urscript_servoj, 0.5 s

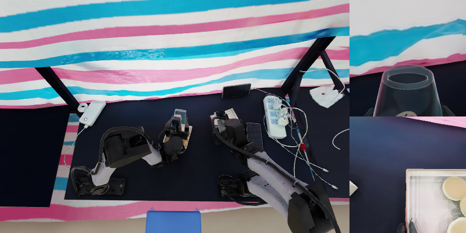R joints 25 53 17 -6 3 2, 254 -201 72, 70 27 -66, 36 -93 0, 3. L joints -68 122 42 70 -56 -11, 295 -31 81, 98 -18 -8, -18 -98 5, 60. Camera -119 -19 898, 46 1 -89, 1 -100 -1
servoj([0.4304, 0.9190, 0.3045, -0.1106, 0.0535, 0.0414]) # right
rq_move(246) # right
servoj([-1.1787, 2.1281, 0.7383, 1.2162, -0.9830, -0.1951]) # left
rq_move(89) # left

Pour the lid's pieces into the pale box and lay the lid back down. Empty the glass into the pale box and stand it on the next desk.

rq_move(253) # right
servoj([-1.1832, 2.1558, 0.7013, 1.2843, -1.0031, -0.1216]) # left
rq_move(119) # left
